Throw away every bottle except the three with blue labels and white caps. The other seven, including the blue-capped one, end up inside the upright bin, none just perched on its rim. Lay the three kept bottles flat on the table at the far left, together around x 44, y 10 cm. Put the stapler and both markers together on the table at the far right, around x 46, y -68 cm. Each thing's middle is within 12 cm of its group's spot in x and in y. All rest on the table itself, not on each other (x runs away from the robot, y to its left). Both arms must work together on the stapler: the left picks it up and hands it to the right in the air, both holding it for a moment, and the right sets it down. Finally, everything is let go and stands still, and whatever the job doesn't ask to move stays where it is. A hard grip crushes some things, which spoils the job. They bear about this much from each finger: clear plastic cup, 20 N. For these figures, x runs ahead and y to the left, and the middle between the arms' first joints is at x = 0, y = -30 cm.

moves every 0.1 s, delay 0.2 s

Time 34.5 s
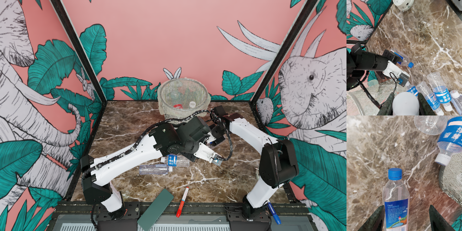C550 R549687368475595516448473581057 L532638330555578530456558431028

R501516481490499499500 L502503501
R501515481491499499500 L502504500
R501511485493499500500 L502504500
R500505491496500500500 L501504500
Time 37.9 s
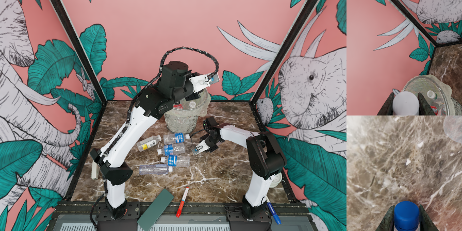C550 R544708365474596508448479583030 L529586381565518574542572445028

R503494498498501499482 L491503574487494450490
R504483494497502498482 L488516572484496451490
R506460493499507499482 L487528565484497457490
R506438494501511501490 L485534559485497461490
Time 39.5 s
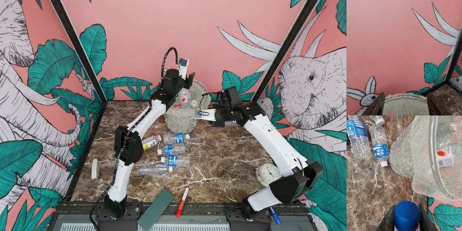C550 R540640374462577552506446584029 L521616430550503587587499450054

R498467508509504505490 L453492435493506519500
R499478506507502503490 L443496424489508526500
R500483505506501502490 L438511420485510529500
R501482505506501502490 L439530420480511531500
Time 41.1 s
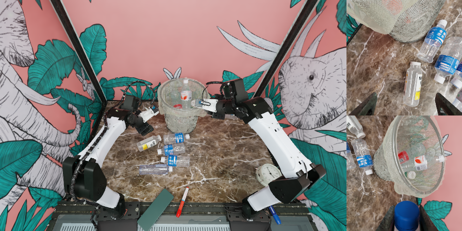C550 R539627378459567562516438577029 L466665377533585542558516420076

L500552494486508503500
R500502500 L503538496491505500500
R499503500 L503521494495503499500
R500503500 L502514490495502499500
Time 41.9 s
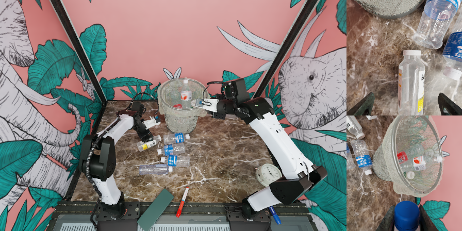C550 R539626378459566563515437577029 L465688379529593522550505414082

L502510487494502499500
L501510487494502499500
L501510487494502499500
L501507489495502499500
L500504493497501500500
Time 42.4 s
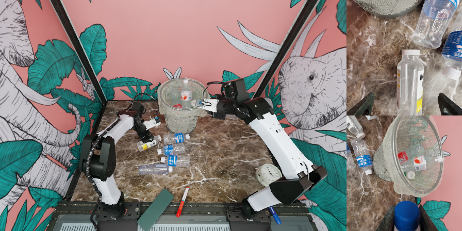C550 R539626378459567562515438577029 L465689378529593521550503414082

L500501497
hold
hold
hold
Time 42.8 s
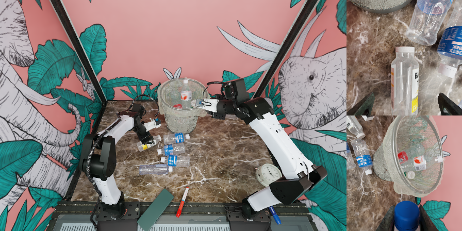C550 R539626378459567562515438577029 L465691376530594517549500413082

hold
R497493505500503503490 L503507505502500499500
R493484510501505506490 L506513510503500499500
R485466519504508513490 L511525516505500499500
R478452525506510518490 L514532522506500499500
R470439531508512524490 L515534520505499499500
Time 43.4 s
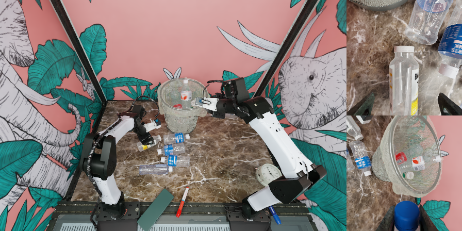C550 R538624379459565564519438576029 L465694376530594517549500413082

R466431536510513528490 L515531518505499499500
R463428541511513535490 L512522513504499499500
R461428543512513540490 L509515510503498500500
R465436541512510541490 L506507507502498500500
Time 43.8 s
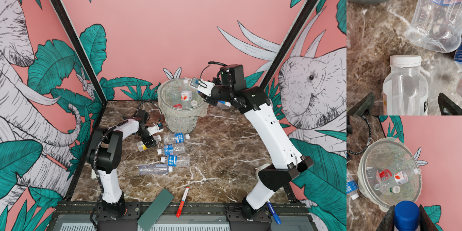C550 R529606389453549573540437567029 L468706378530594516548499412082

R468441538514508542490 L504503504501498500500
R477456531513505541490 L502501503501499500484
R482464527514504541490 L502500503501499501484
R489481521511503539490 L502501503501499501470
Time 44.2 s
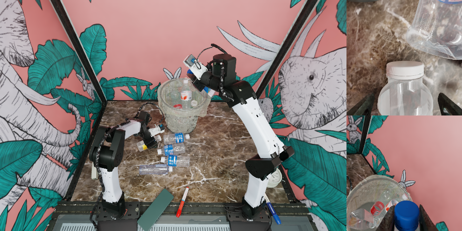C550 R518592401447523582566450557029 L470709378531594516548499412079

R497481513511502539490 L502500503501499501479
R508480504512502539490 L502500503501499500489
R517478498513503540490 L501500503501499501490
R523485493513503537490 L499490498500498501482
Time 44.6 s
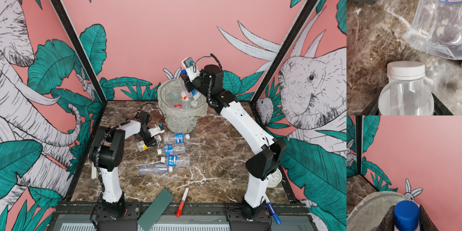C550 R512604411447510584579472554029 L470709378531594516548499412057

R528493494513504533490 L496480492499498501482
R526503495511504524490 L492458488500496501482
R521509496509504517490 L488435485503494500490
R514505495508503511490 L488410492511491498490
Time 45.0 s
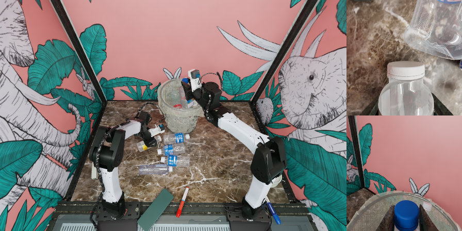C550 R515617412449496586586493551029 L470708377530594514548498412057

R510503496507502507490 L489397498517489497490
R508496498505502504514 L492395503521487495490
R507495500503502502507 L493398504522485494490
R506492500503502502526 L497401507522485492490
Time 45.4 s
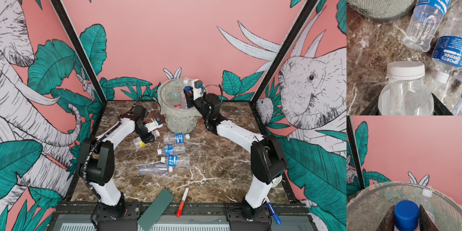C550 R518627411451493587587498549030 L468685374531591526553505416057

R505492500503502502518 L500400511524485491490
R508493492500502499511 L506402516525487490490
R511494485498502497500 L511404518525489489490
R511498475492501489500 L513416518522492489490
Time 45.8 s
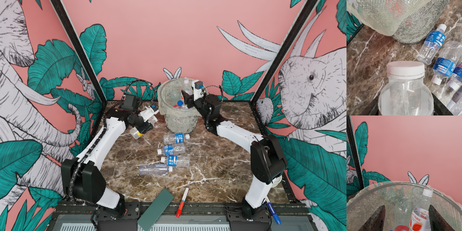C550 R519628411451492587587498549056 L468656377534581549565518426057

R509497467488500482500 L512426517521493490490
R506496461486497476500 L509443514517495492490
R502500457484495471500 L507453513515497494490
R499505453485492468500 L502464510512498496490
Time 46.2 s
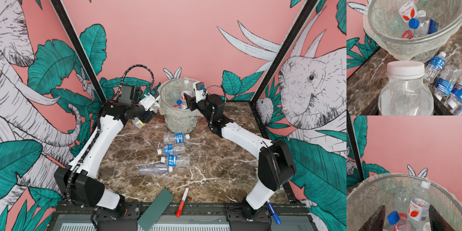C550 R521628405451504587587494549056 L474636381537568563571523433057

R500509448486490467500 L500471509510498497490
R502524436488486464500 L499476507509498498490
R503533428490482461500 L499477507509498498490
R503539424492479462500 L499476507509498498490
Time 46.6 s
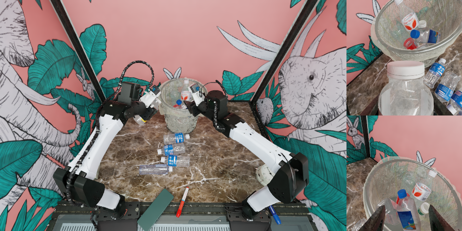C550 R520628391448529580578478559056 L475632382538565566571524434057

R504546425493477463500 L500476507509498498490
R506555426492474462500 L500476507509498498490
R507559428492472462500 L500478506508499498490
R506556429492470463500 L499484504506499498490
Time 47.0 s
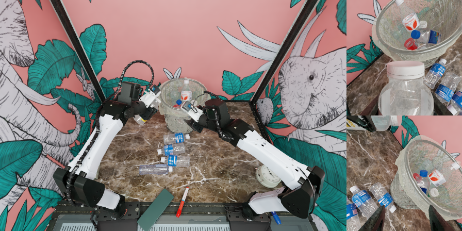C550 R517636369445552565552460576056 L475631382538564567572525435057

R506552430493469464500 L499490502504500499490
R506548433494468466494 L498494500
R507548435495467467494 L498496499
R508549438495466468495 L498497498
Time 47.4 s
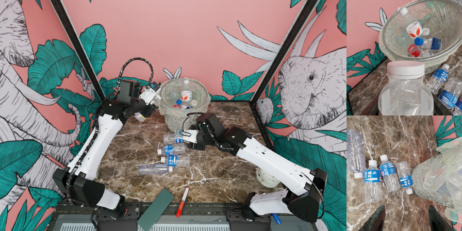C550 R515650348449574544512455588055 L475627384538560570573527437057

R507551440495464469500 L499497498
R507553442495464469500 L499497498
R507555442495463469500 L500498498
R508554442495462470495
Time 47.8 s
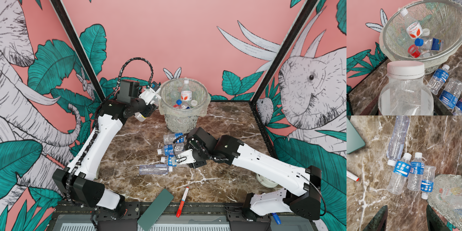C550 R513662329458587526469459586050 L475627384539559571573528437057

R509553444496462471495
R510551447496463472500
R510550449497464473500
R511547457497469476500
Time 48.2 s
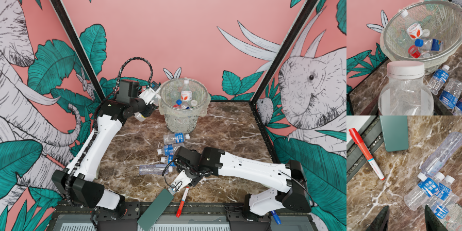C550 R510676311474596509430474567045 L475626384539559571573528437057

R511544463498473479500
R512538475498482483500
R510532484499489488500
R513522492499495490500
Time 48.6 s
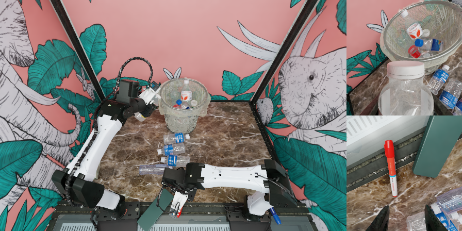C550 R508689298490599502410490542045 L475626384539559571573528437057

R516514495499498490500
R517509496499498491500
R517508496499498491500
R517508496499498491500
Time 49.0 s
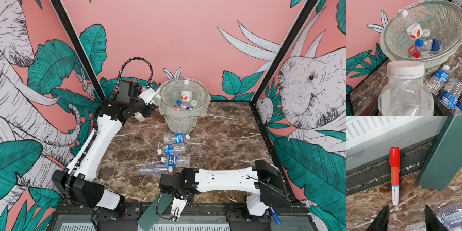C550 R508694295492600501408493537045 L475626384539559571573528437057

R517508496499498491500
R517508496499498491500
R517508496499498491500
R517508496499498491500
R514506497499499492500
R509503498500499495500
R505501500
hold
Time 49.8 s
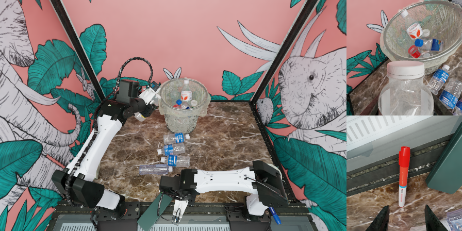C550 R511696294499600500407499536045 L475626384539559571573528437057

hold
hold
hold
R494510502500503503500 L503492508503498497490
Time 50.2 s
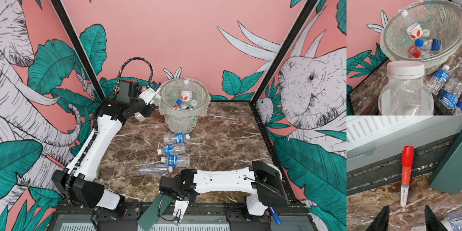C550 R512696294500600500407500536045 L475626384539559571573528437057

R489521504500504506500 L506483517506496494490
R487534505500505506500 L512465532513494488490
R482542505500505507500 L518452546518491484490
R486537504500504505500 L525444557521490479490
R491528504500503504500 L528440562524489475490
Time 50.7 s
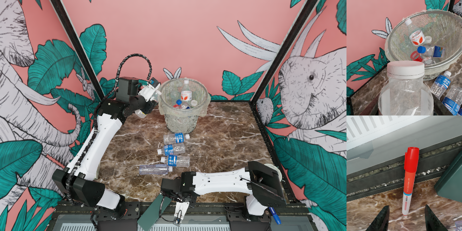C550 R513704294501600500407501536045 L477620388540552576575528441057

R495513503500503503495 L527445559524491473490
R497505502500503501495 L525451554525492473490
R497501502500503501481 L523461547525494472490
R497501502500502501483 L522466542526495472490
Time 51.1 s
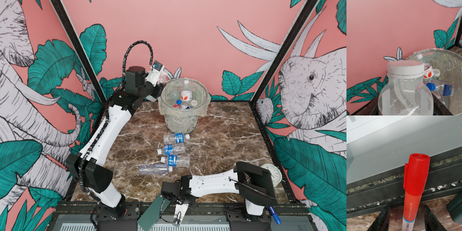C550 R513712294501600500407501537042 L486607404543527586584523451057

R497501502500502501474 L520481536524496472490
R497501502500502501483 L518496533522497473490
R497501502500502501492 L515513528518498477490
R497501502499502501493 L513521524515499479490
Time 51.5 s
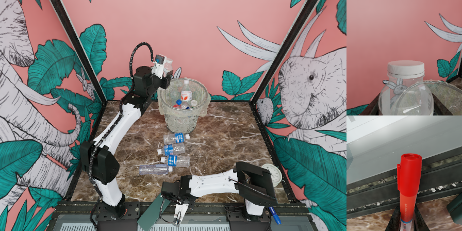C550 R513712294501600500407501537015 L493601416543498590590512457057

R504490503499504499486 L509530517511499484490
R511480504499505497486 L507535512508499489490
R524464511499513496486 L504536508504499493490
R534449518499520497490 L503536506501499496490
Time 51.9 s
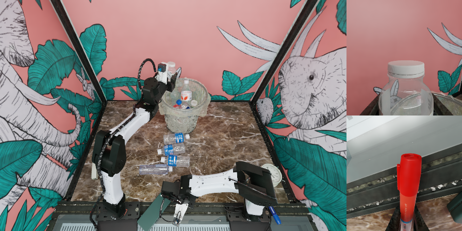C550 R513712295502600500408502539015 L497611424542483589591503458057

R541446532500532501490 L502528504499498498514
R546452540501541503490 L502523504497498499507
R550468543501545502490 L502516503497499499526
R554482540499546501490 L502516503497499499518
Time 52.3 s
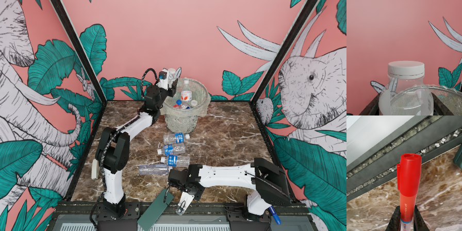C550 R523701303503600500419503559015 L498620425541482589591501458062

R553490538499545500490 L498517497494498500511
R550491537500545501490 L493518491491498502500
R546492536500544502490 L485523485482496506500
R545493536501544502490 L478519480475494509500
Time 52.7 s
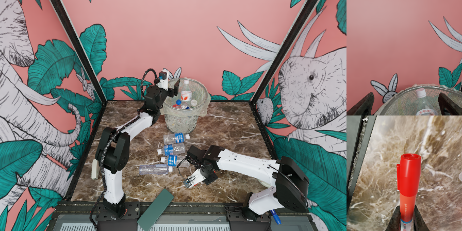C550 R540695319502600499459501591015 L498622425541484590591501458083

R546495537501545502490 L470509478473492511500
R545496537501545503490 L466508477471491513500
R546497539502545503490 L460513476470491514500
R545497541502544502490 L454519473470490516500
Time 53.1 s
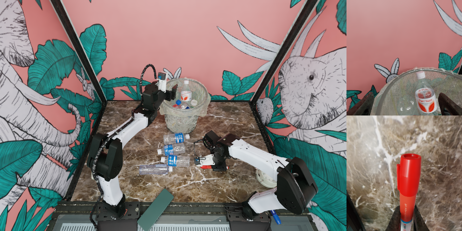C550 R557694333502600499508501600015 L494624419540505592592501460083

R542498543502541502490 L444532463469490518500
R539497546503538503490 L439539455469491519500
R533496541504531503490 L435544450470491519500
R528496536504526502490 L434545449472492518500
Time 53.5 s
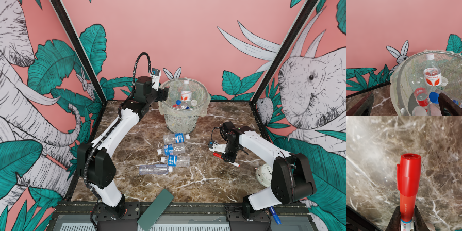C550 R574696344502600497553502585015 L481625411530532590594504467083

R517495527504517502490 L435554447471492517500
R511494522503512502490 L436562445468492516500
R504494515503506502490 L437565443465491515493
R500493511503502502490 L438564442464491514493
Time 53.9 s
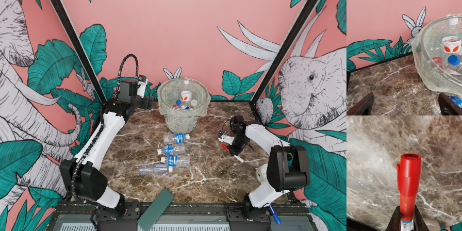C550 R585697352502600497574501567015 L461632397516555582596511473083

R498494507503500502490 L438561441464491512492
R497494506503500502490 L438559440463490511500
R497493507503500502490 L439557441464489508494
R497494506503500502490 L441556442464489506500
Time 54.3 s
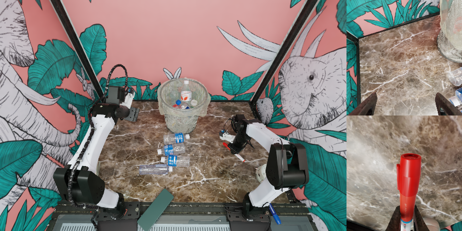C550 R586697354502600497576501565015 L442647384502578562597515479074

R498494506503500502490 L442559443463488503494
R498495504 L444561444463488501495
R499496503 L445564444462487497493
R499497502 L447564442463486495500
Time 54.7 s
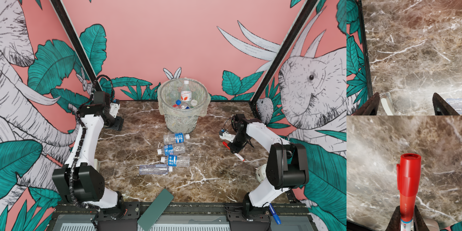C550 R586696355501600498576501565015 L422659371491592539598514489067

R500498501 L450560443465486492494
R500498501 L454558444467487490500
R500498501 L462553451471488490500
R500498501 L470550456475490490500
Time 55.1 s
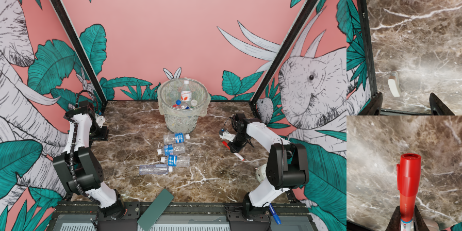C550 R585696355500600498576501565015 L402675358492599510600508504059

R500498501 L483542466482494492500
R500498501 L491536472486496494500
L500525477488498495500
L505517479489499496500
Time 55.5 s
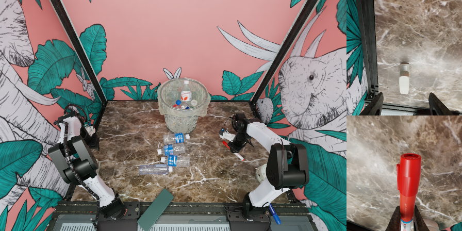C550 R585695355500600499576501565015 L390688350499600494599502515058

L507513479489499496500
L508512479489499496500
L507511479489499496500
L507511479489499496500
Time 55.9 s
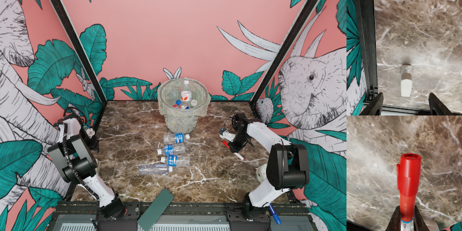C550 R585695355500600499576501565015 L389690350499600493599502516058

L507511479489499496500
L507511479489499496500
L506510482490499496500
L505506486493499497500
L503502491496500498500
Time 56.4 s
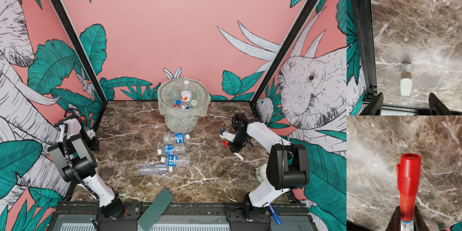C550 R585695355500600499576501565015 L390692348501599489599501516058

L502500496
L501499499
hold
hold
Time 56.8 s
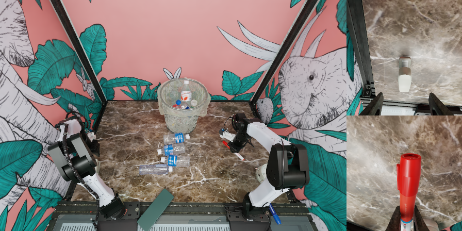C550 R585695356500600499576500565015 L391693345503599484599500516058

hold
R509501507500507500490 L498508503502501501500
R518502514500513500490 L495517505503503502500
R535504528499525500490 L493532506504504503500
R547510535496533501490 L490541507506504504500
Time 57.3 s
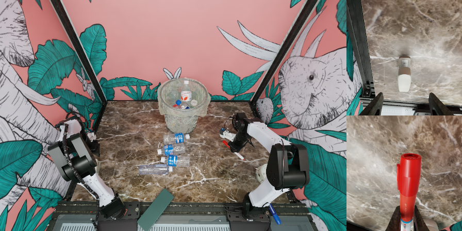C550 R586694357500600501578500563015 L391694344503599483599500516058

R556516540494538501490 L492543505505503504500
R559518540492540502490 L493540504504502503500
R554518536492535502490 L494529504503501503500
R549517532492531503490 L496521502502501502500
